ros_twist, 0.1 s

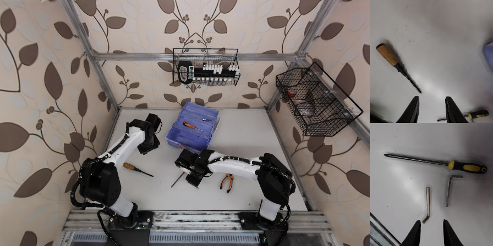R 177 9 72, 8 13 -99, 85 -53 0, 29. L 304 243 150, 19 15 -97, 55 -84 -2, 33. Camera -127 45 885, 64 1 -77, 1 -100 -1

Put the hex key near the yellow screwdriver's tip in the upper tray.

right_twist: {linear: {x: -0.021, y: 0.008, z: -0.096}, angular: {x: 0.02, y: -0.02, z: -0.01}}
right_gripper: {position: 0.029}
left_twist: {linear: {x: 0.000, y: 0.000, z: 0.000}, angular: {x: 0.00, y: 0.00, z: 0.00}}
left_gripper: {position: 0.034}
